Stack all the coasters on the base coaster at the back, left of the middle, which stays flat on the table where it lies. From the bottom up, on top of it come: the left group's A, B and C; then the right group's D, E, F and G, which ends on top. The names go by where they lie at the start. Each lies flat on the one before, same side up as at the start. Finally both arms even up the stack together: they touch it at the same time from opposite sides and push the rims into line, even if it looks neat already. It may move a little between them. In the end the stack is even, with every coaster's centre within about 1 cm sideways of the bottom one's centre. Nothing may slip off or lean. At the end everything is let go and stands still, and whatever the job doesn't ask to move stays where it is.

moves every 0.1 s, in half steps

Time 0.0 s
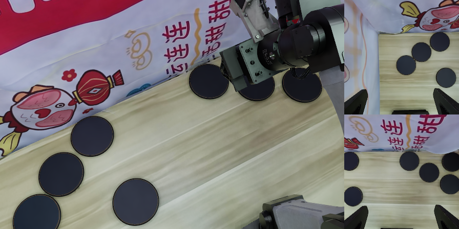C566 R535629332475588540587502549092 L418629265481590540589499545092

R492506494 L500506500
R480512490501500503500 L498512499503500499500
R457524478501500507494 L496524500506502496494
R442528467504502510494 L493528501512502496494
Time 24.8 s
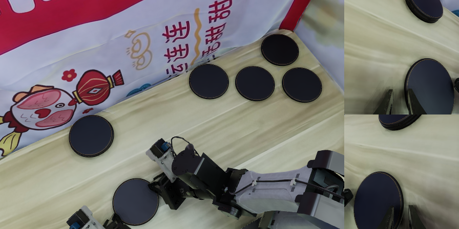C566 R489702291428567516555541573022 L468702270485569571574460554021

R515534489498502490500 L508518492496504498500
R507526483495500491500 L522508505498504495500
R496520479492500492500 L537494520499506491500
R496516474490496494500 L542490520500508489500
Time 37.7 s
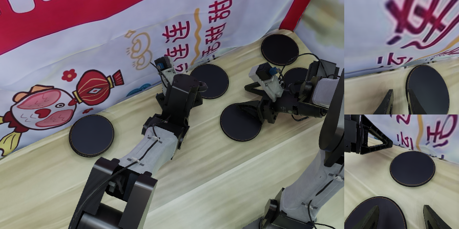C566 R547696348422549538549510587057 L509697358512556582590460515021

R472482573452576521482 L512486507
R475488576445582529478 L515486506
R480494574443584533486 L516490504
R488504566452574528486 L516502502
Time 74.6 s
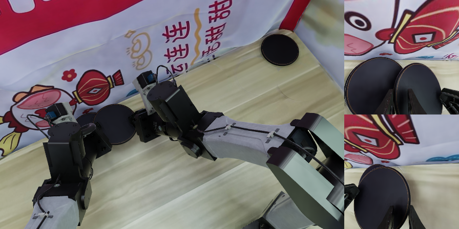C566 R476688328434565536572542555021 L454685321503563578585457531021

R365460502505494513500 L464514478498520488500
R384464502505494515500 L485532479495522487500
R394466504506494516500 L497544481491522485500
R414468503507494514500 L517546485491522485500
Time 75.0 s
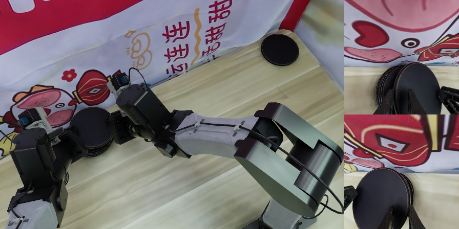C566 R463689327433566535571543556021 L442686318502563578584457533021

R425466503507494514500 L527546487491522485500
R437458506508494516500 L537538489493522486500
R443454507508494516500 L543534490493522486500
R448454506508494516500 L547534491494522484500
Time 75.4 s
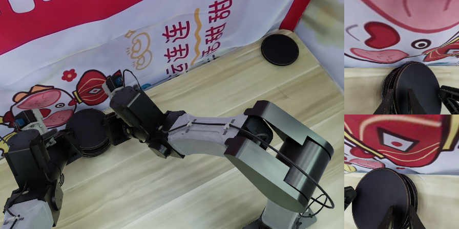C566 R461690327434566535572542556021 L440687318502563577585458532021

R448454506508494516500 L547534491494520484500
R448454504508494516500 L548534490494520484500
R448454504508494516500 L548534490491520485500
R448454504506492516500 L546534489491520485500
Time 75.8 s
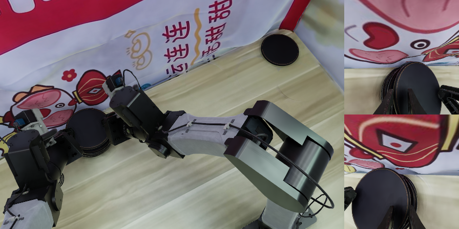C566 R461690327434566536572542555021 L440687318503563578585458531021

R448454504506492516500 L546534489491520485500
R457472493505492515500 L550536490492522484500
R466492484504492512500 L556538491492524482500
R466502482504492512500 L557548489492524482500
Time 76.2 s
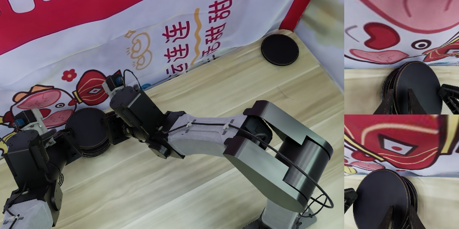C566 R461690328433565537572542555021 L440687318503563578585457531021

R468514478501490509500 L561556489493524480500
R465512479499488508500 L559556488492524482500
R463506480501488509500 L557550489492522482500
R474502494503494508500 L538546488491516485500
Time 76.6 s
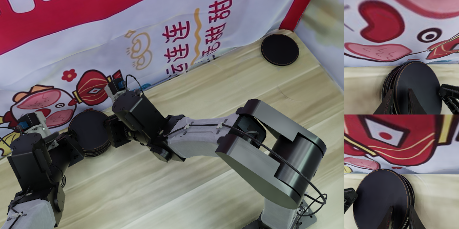C566 R461693328434565538572542555021 L440691318504562578585457530021

R486506507506500502500 L522548483489508491500
R500508520507508499500 L505548478487502495500
R512510533509514495500 L487546475486494498500
R518494540510514498500 L480532476489494500500
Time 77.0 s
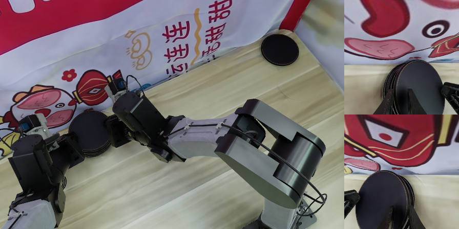C566 R461693328433564538572542555021 L440692318504563577585457531021

R523476544512514503500 L475518477493494501500
R535466536510512502500 L477502467493494501500
R549452529511512500500 L483484458494496500500
R573440537514512502500 L509474463495498502500
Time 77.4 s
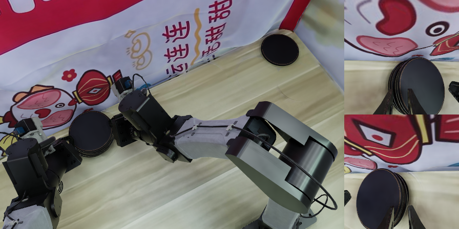C566 R466691328435565539573542553021 L439689314503564577585457532021

R594442546517510501500 L531476472495498502500
R629466569521508496509 L565500490492496503500
R651484585524506495509 L588518506490494502500
R663500592525502493511 L596528518489488500500
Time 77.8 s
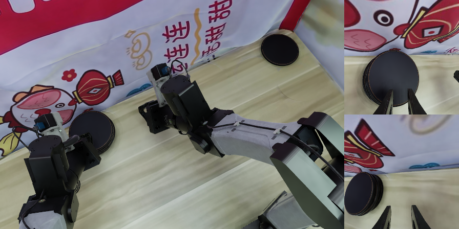C566 R488688337438563546577540550031 L454685315508563577587458526021

R660500590527496492507 L590528529491484501500
R654498588529490493510 L586524542493482501500
R652496587529486493507 L588514554497482501500
R650498587529484493510 L588508558500480500500
